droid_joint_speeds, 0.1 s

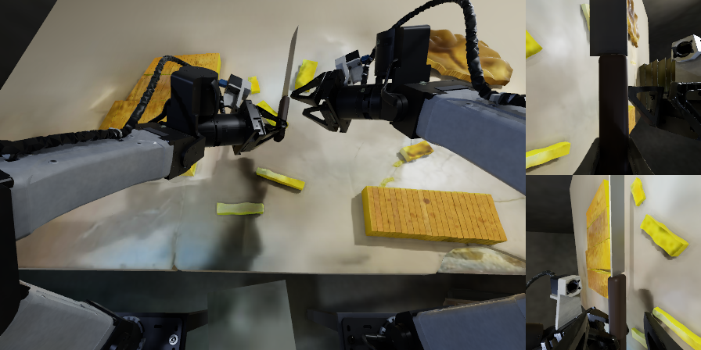R joints 7 97 66 -12 -42 46, 418 -83 170, 45 74 -51, -9 -52 -85, 51. L joints -23 101 56 13 41 -56, 378 -34 145, 34 -86 -39, -6 -43 90, 24. Camera 64 -7 557, 45 1 -89, 0 -100 -1

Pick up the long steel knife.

[0.26, 0.07, 0.53, -0.78, 0.70, -0.20, 0.45, -0.04, -0.03, 0.12, -0.17, -0.07, 0.08, 1.00]
